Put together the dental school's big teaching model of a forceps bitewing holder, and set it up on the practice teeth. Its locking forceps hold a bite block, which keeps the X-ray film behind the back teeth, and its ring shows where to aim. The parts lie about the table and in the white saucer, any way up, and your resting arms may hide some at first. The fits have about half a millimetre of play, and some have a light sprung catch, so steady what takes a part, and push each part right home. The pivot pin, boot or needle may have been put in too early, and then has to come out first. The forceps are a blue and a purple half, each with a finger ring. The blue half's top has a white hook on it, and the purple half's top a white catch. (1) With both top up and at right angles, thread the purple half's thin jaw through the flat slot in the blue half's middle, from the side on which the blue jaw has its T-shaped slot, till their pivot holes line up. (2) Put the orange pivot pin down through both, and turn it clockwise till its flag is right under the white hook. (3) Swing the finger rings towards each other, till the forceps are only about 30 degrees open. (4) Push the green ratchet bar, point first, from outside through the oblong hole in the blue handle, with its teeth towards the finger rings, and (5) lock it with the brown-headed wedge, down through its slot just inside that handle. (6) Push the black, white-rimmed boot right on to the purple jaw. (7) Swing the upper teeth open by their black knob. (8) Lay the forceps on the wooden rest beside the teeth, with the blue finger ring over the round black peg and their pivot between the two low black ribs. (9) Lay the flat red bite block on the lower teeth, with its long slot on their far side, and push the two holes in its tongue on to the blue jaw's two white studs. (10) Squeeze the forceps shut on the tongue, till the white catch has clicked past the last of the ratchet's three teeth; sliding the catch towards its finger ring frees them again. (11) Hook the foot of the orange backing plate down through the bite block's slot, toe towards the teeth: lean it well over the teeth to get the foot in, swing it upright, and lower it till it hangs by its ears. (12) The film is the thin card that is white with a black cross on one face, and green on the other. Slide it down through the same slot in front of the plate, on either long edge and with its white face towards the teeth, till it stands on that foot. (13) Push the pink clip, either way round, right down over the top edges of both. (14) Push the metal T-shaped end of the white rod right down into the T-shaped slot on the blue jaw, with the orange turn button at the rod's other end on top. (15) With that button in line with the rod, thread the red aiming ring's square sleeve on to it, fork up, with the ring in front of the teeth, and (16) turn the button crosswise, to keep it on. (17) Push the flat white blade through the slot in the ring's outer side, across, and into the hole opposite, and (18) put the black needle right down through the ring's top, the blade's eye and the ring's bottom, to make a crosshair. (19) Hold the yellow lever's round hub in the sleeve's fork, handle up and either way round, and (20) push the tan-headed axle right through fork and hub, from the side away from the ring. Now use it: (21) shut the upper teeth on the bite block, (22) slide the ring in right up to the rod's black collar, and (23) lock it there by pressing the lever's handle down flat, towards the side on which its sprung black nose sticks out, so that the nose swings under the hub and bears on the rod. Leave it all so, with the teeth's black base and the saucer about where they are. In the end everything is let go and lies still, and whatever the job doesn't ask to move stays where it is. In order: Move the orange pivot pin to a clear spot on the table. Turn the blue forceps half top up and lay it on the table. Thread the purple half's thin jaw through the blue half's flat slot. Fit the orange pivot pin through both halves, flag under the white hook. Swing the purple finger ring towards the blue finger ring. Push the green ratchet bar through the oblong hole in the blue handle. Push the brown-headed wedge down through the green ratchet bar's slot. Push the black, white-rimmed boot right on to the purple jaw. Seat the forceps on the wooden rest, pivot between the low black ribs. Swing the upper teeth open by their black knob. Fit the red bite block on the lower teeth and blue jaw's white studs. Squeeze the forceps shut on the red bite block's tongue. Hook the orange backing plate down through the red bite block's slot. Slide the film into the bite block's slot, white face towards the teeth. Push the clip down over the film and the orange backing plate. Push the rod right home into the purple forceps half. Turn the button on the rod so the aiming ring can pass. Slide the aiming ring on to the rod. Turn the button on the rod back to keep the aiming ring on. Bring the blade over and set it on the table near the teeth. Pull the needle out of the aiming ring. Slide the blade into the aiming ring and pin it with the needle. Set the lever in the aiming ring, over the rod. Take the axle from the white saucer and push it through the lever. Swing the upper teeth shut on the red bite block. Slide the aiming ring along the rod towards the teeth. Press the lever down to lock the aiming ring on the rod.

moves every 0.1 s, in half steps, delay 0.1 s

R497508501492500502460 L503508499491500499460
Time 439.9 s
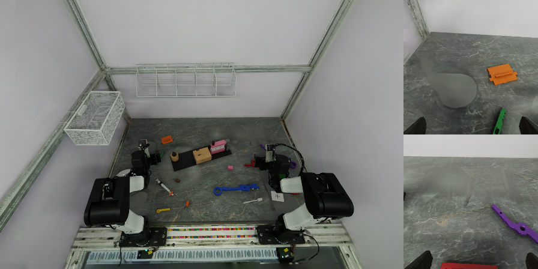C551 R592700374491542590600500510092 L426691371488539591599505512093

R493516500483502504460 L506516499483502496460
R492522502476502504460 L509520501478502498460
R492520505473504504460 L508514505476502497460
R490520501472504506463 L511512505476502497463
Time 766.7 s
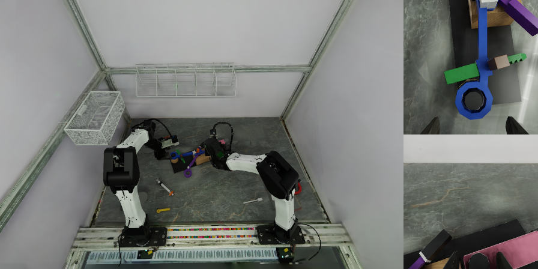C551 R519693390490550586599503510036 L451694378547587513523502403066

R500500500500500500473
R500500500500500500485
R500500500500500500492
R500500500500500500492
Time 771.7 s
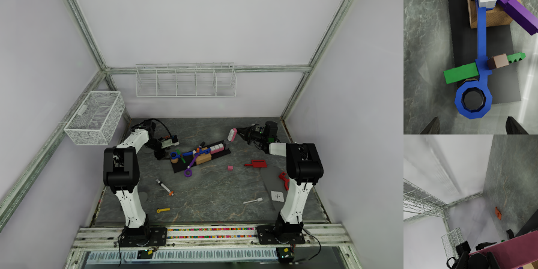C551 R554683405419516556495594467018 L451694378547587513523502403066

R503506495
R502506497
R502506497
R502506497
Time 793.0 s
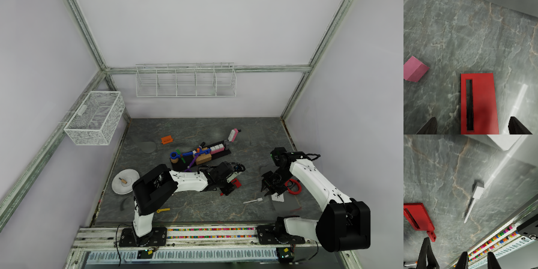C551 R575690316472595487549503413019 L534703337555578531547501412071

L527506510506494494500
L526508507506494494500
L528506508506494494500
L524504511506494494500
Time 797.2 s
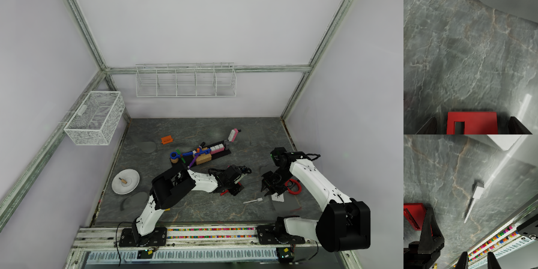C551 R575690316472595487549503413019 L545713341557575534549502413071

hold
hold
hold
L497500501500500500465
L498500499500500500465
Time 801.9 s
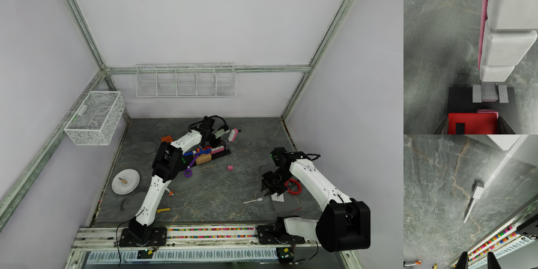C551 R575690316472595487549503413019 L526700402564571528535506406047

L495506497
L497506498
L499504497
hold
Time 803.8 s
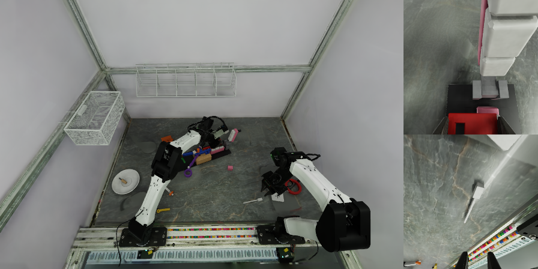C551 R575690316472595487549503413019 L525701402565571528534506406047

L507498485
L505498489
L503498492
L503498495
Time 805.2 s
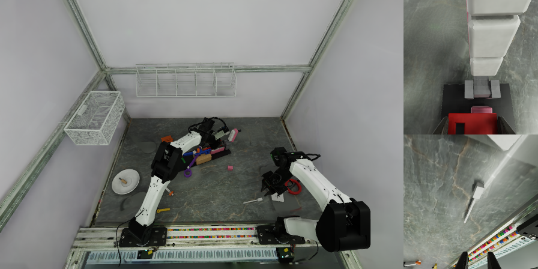C551 R575690316472595487549503413019 L526701400564572528534506406047

hold
hold
hold
hold
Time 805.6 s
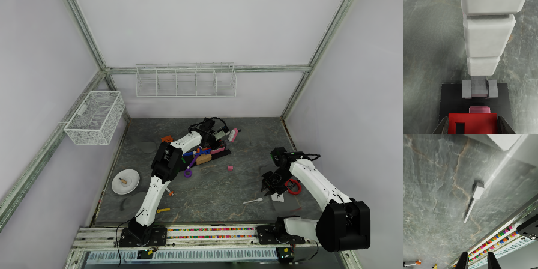C551 R575690316472595487549503413019 L526701400564572527534506406047

L501498503500500500520
L501498503500500500520
L498496506503500499514
L490492522507496497500
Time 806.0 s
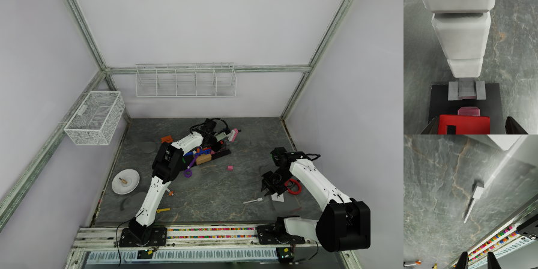C551 R575690316472595487549503413019 L529701396564573523531503405065

L483490530507496497500
L483490530507494497500
L468470517507496497500
L456454498506498499500
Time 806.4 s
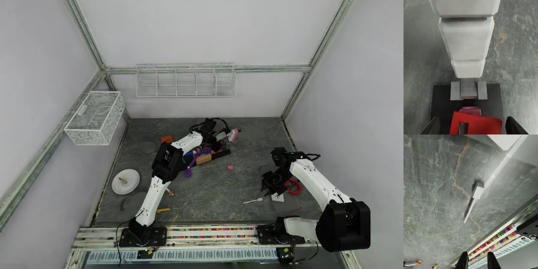C551 R575690316472595487549503413019 L526701399564572526533504406065

L465458487
L481458488
L498472489506504499500
L500494486
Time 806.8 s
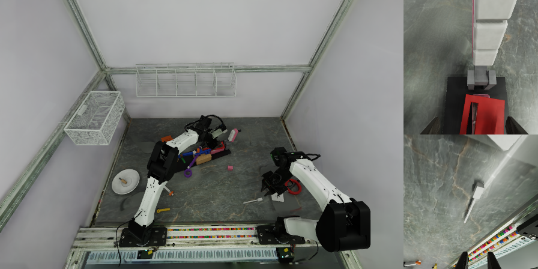C551 R575690316472595487549503413019 L522695399564571528535505406065

L500500486
L501496487
L501492491
L502488497
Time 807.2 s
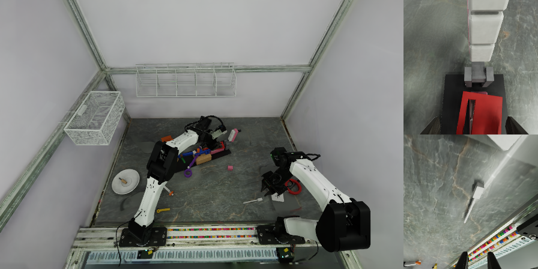C551 R575690316472595487549503413019 L521697398564572527534505406065

L501490498
L501496498
hold
hold
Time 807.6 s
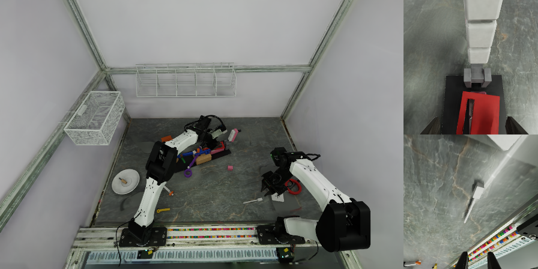C551 R575690316472595487549503413019 L521695398564572528534506406065

hold
L489488488495502504500
L476474478490502508500
L447456475495504518466
L424438478501506524466
L404446486507508530482
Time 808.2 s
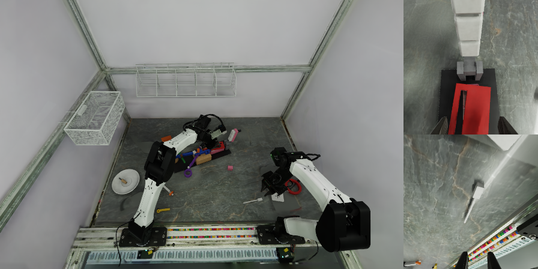C551 R575690316472595487549503413019 L518690394561575524530505405033

L390466494508506536500
L397490494505504537500
L399512483498506539500
L399522476496508540500
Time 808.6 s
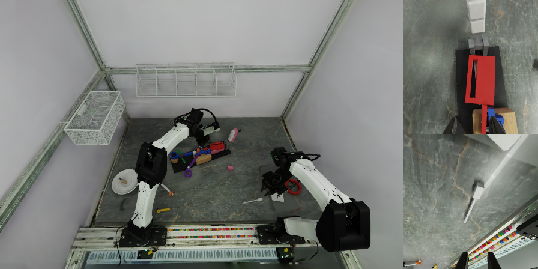C551 R575690316472595487549503413019 L504683394552581526526515404033

L406524473495508537500
L402530468493508536500
L405534467493508536500
L410534466492508535500
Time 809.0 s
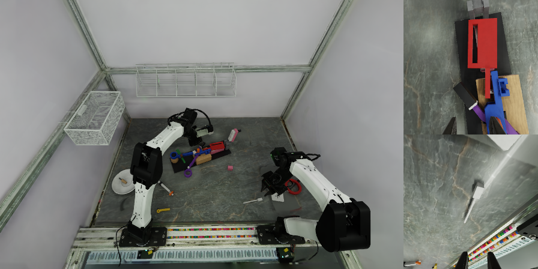C551 R575690316472595487549503413019 L493684391541588524519517403033

L435526475493506526500
L447530478493506522500
L456534479493504519500
L457538477493502519500
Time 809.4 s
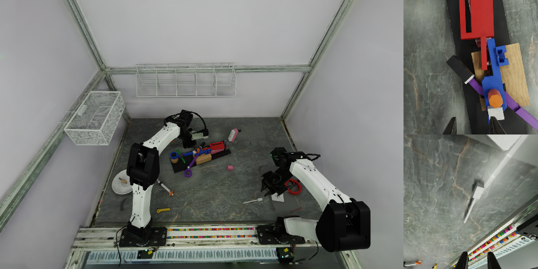C551 R575690316472595487549503413019 L486687388534592521513518402033

L460534484494502517500
L464526489496500514500
L469520492497500512500
L471518493496498509500
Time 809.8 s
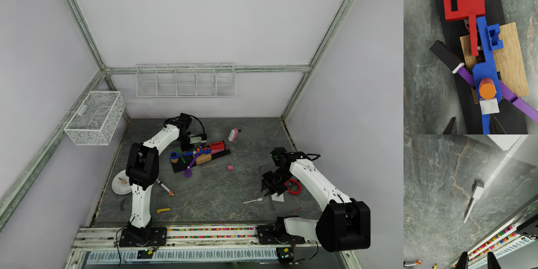C551 R575690316472595487549503413019 L483691386530594518511516402033

L472518492496498509500
L472518492496498509500
L474516493496498509500
L477510495497498508500
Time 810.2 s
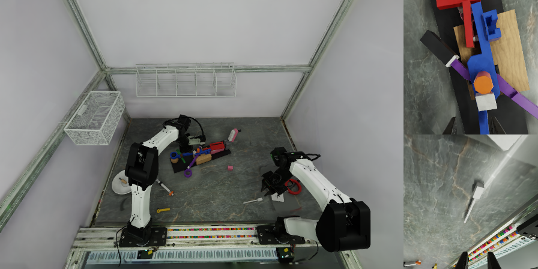C551 R575690316472595487549503413019 L482693385529594517510515402033

L481508497497498508500
L482506498497498508500
L482506498497498508500
L482504498496496507500
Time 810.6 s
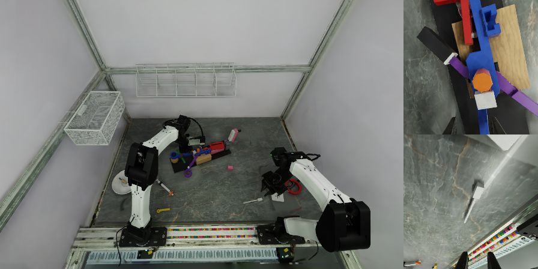C551 R575690316472595487549503413019 L481693385528594517509516402033

L485504497497496505500
L486504496497496505500
L491504496
L493504496
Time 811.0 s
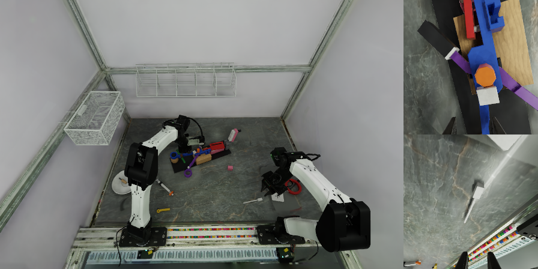C551 R575690316472595487549503413019 L480694385526595518510516402033

L498502496
hold
hold
hold
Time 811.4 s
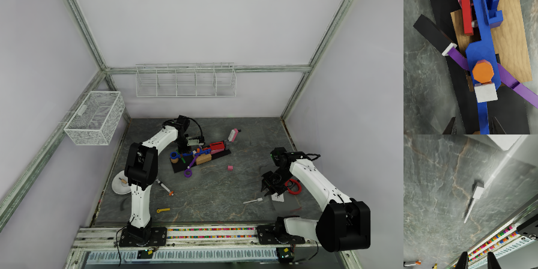C551 R575690316472595487549503413019 L479694384525595517510515402033

hold
L506512506
L510522511
L512528515
L512530515501502498500
L513538513
L512540510
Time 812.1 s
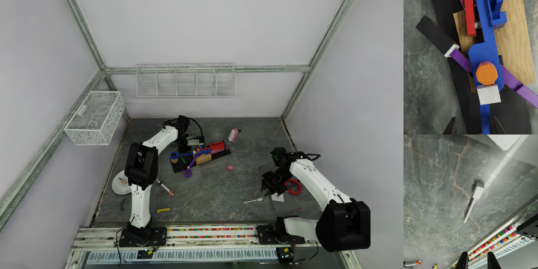C551 R575690316472595487549503413019 L480694386526595518510516402033

L513544506
L511544505
L510548499494502501500
L508550498493500503500
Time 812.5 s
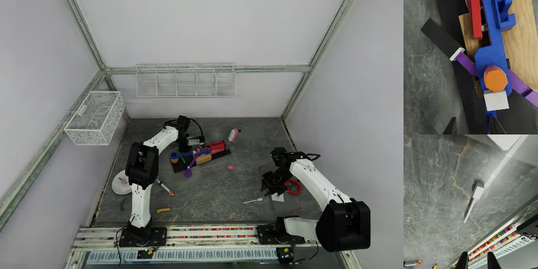C551 R575690316472595487549503413019 L480695387526595520510517402033

L507550497492500502500
L507550497492502502500
L508550495493502503500
L508550495493502503500
L508550495492502502500
L508550495492502502500
L507550497493502503500
L507548497493502503500
L507548497493502503500
L507548497493502503500
L507548497493502503500
L507548497493502503500
L507548497493502503500
L500500500500500500500
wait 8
L497494491497500501500
L490486482493502503500
L488466485497500501500
L484446488500500500500
L488448490
L492448495
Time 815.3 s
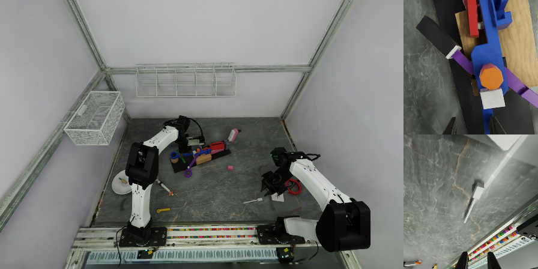C551 R575690316472595487549503413019 L480695385525595516510514402033

L494448501507500497500
L495448504509500497500
L497448505509500497500
L497448505509502497500
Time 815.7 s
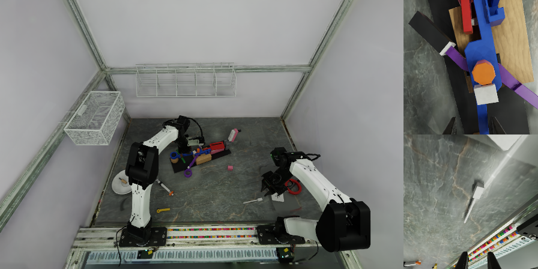C551 R575690316472595487549503413019 L479694384525596515510513401033

L497454505509500497500
L498468503507502497500
L500490500
L501506498
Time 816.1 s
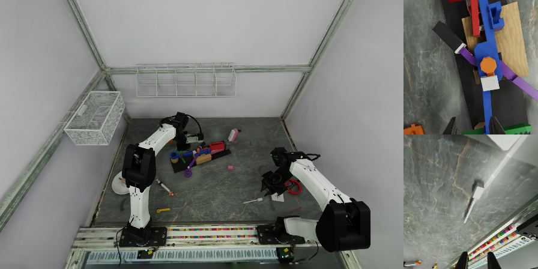C551 R575690316472595487549503413019 L479687385526594520510518402033

L501510498
L503510499
L503510499
L503510499
L503508499
L503508499
L503508499
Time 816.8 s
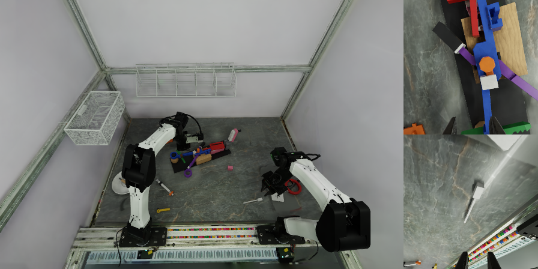C551 R575690316472595487549503413019 L479687385526594520510518402033

L500508500
L502516501497500501500
L502520501496500502500
L502522501
L502518501496500502500
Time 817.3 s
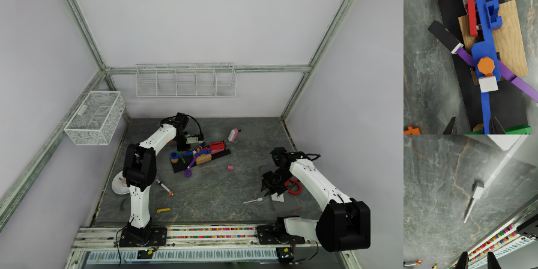C551 R575690316472595487549503413019 L479690385526595518510516402033

L503516502
L504518500496502502500
L504512500
L503506502
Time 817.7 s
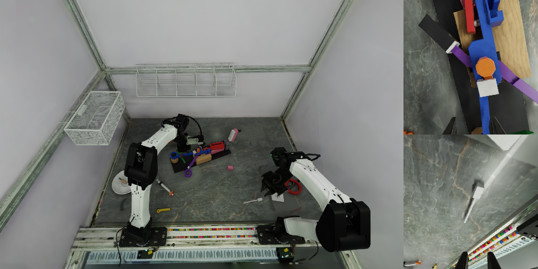C551 R575690316472595487549503413019 L479693385525596516509514401033

hold
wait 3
L506506502503500499500
L508514505
L508520505
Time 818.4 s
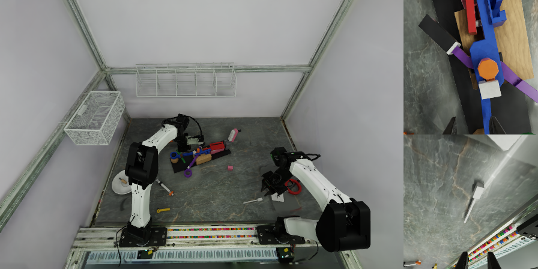C551 R575690316472595487549503413019 L479693386526595516509515401033

L508524503
L507526500
L507526497
L507528497
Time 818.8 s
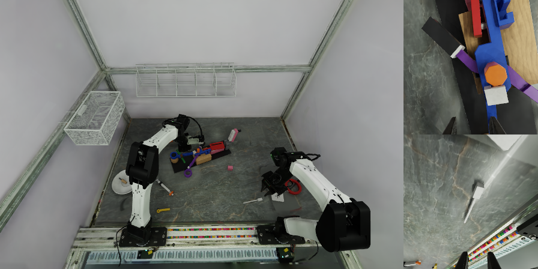C551 R575690316472595487549503413019 L480694387526595517509516402033

L507528497
L507530497
L508532498
L508536495
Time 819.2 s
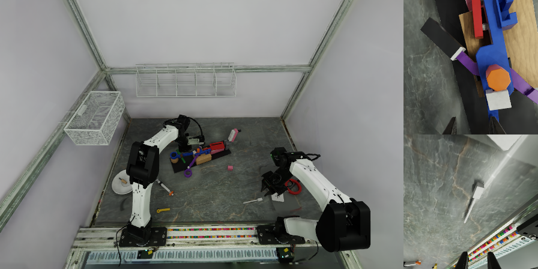C551 R575690316472595487549503413019 L480695388526595518509516402033

L507542493
L505542492
L505542492495498504500
L505542492495498504500
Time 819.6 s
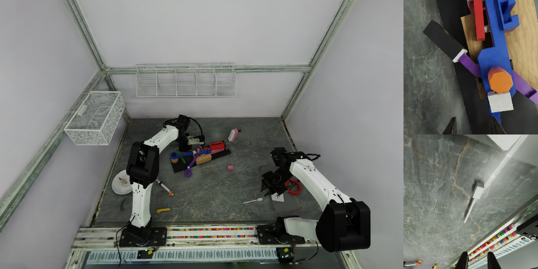C551 R575690316472595487549503413019 L481695388527595519509517402033

L505542492495498504500
L504542491495498504500
L504542491495498504500
L504540491495500504500
L504540491495500504500
L504540491495500504500
L504540491495500504500
L504542491495500504500
L505542489495500504500
L504540491495500504500
L500500500500500500500
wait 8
L497494491497500501500
L490486482493502503500
L486466484497500501500
L483446489500500500500
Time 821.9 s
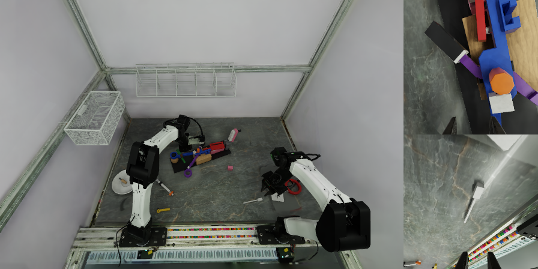C551 R575690316472595487549503413019 L480695387527595518509516402033

L485446493
L489448498
L493452500507500497500
L494454501507500497500
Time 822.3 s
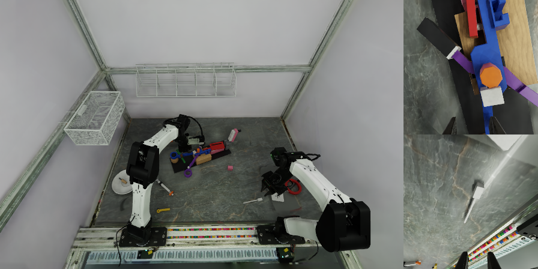C551 R575690316472595487549503413019 L480694386526595515509513401033

L493454503509500497500
L495454504509500497500
L494456506509500497500
L495464504507500497500
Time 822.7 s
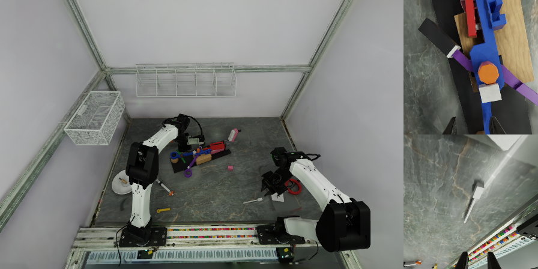C551 R575690316472595487549503413019 L480691386526595517509515402033

L498480503
hold
L499506497
L501506498
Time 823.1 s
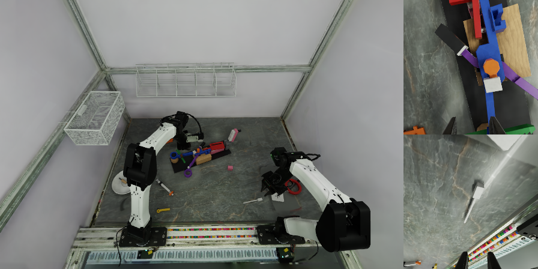C551 R575690316472595487549503413019 L479688386527594519509517402033

L501506498
L500506500
L500506500
L500506500
L500506500
L500506500
L500506500
R486500515504492498528 L471500508499492502500
R471502531509484497528 L443494515499484502500
R460502548515476495515 L418488521497478501500
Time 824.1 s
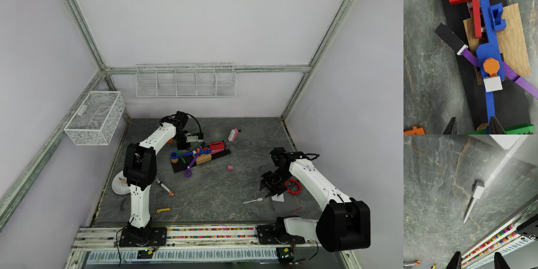C551 R573690317473595486553502415046 L476688387527594519511517402032

R470498547515484495500 L433486516497482501500
R471498548517484496500 L437480517500484500500
R469498549517482496500 L439474521503484499500
R461498553518476495500 L430472524503482499500
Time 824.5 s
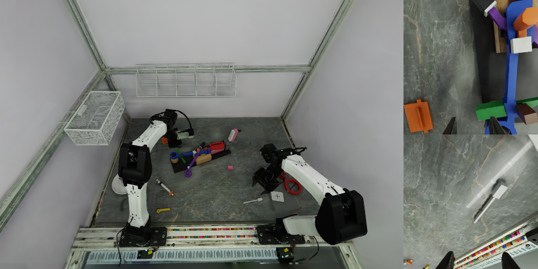C551 R568691322476596488562506422047 L464687390524595521522516404032

R468498546515480495500 L441474522503484499500
R473498547517480496500 L464482512503490499500
R474498545517480496500 L493492500
R470498550518476495500 L507498497
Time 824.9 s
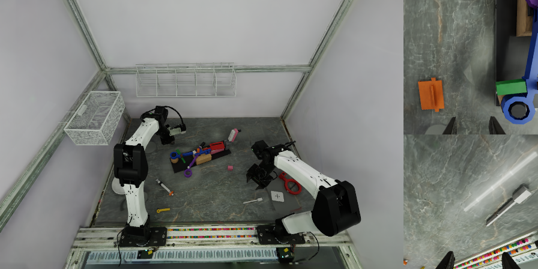C551 R563691328479597491570509430047 L455684393522594524529517406033

R465498554519474496500 L508498495
R456500562520466494500 L508496495
R444500569522460495500 L508496495
R454500556519468496500 L508498495
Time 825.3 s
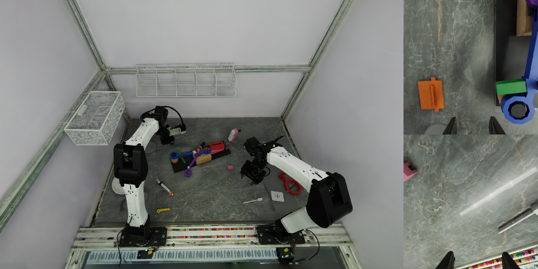C551 R556692335483598495581511442047 L455684393523594524529517406033

R455498559519466496500 L506496499
R453498562520462494500 L503496499
R457496556518468495500
R452500557519464496500
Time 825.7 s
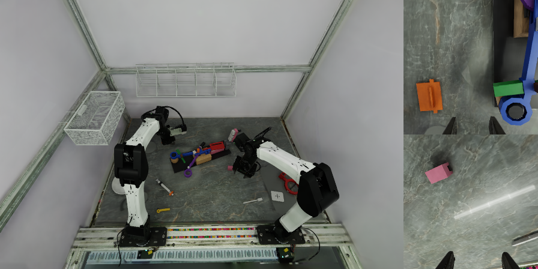C551 R548692343486599499590513458047 L456684392523595524529517406032

R451500561520462494500
R457498556519468496500
R451500561519466496500
R448500562520462494500
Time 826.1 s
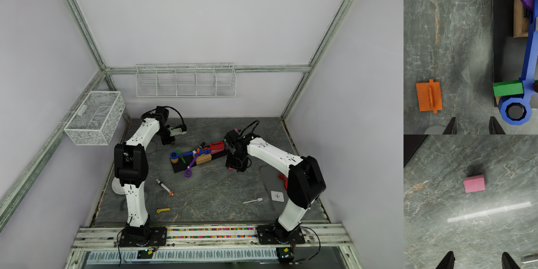C551 R542693349488599504596513474047 L456684392523595523529517406032

R454498556518468495500
R450500556518464495500
R448500559519462493500
R457498553518468495500
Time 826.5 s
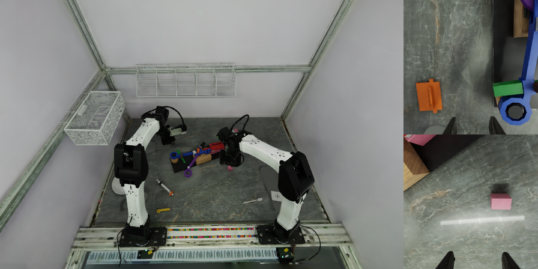C551 R534693358489599509599512491047 L456684392523595523529516406032

R451502554518466495500
R449502558518464495500
R454500554517470496500
R453504551515470495500
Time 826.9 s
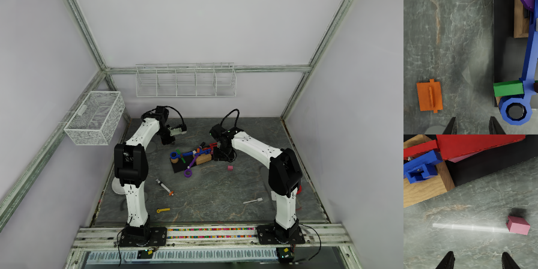C551 R526693365489598514599510508047 L456684392523594524529517406032

R457502548515470495500
R454500554517470496500
R467502536512478496500
R473502530510480495500
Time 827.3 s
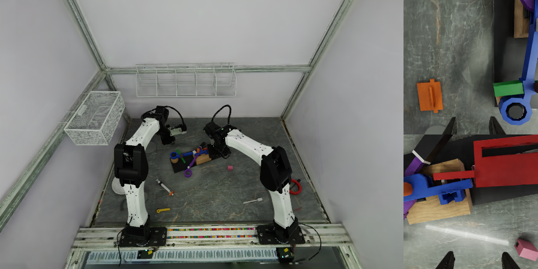C551 R521694371488598518597508521047 L456684392523594524529517406032

R473502530511482498500
R472502532511482498500
R477504528509484497500
R478502526508486498500
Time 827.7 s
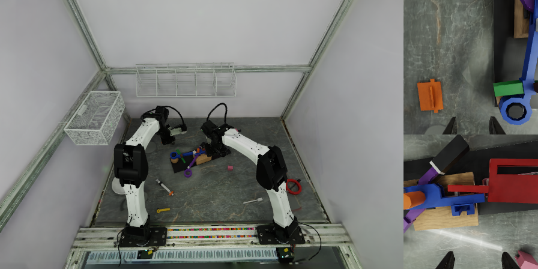C551 R518694374488597520596506529047 L456683392523594524529517406032

R479502525508488498500
R482502521507490500500
R480502520507492500500
R481504519506492499500
